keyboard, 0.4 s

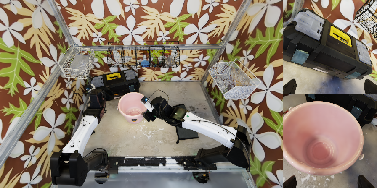R 24 643 385, -52 63 58, 64 -17 75, 80. L -270 611 503, -13 38 91, 78 -53 34, 93. Camera 874, -1 78 62, 100 2 0

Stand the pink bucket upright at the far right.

R> a46 r2 s5 k3 q7 l3 x1
